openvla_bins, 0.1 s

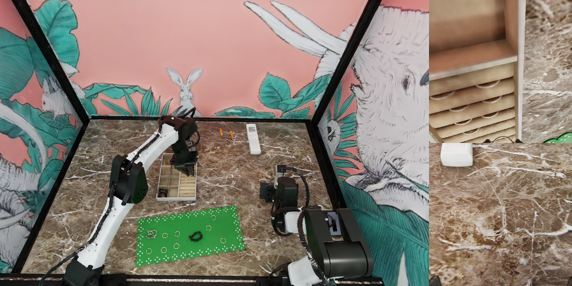R 244 161 938, 10 -30 95, 99 2 -10, 91. L -98 124 969, 23 78 58, 97 -13 -22, 18. Camera 884, 2 -63 -78

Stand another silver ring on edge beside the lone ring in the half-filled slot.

128 128 128 128 128 128 255 127 129 129 126 128 128 38
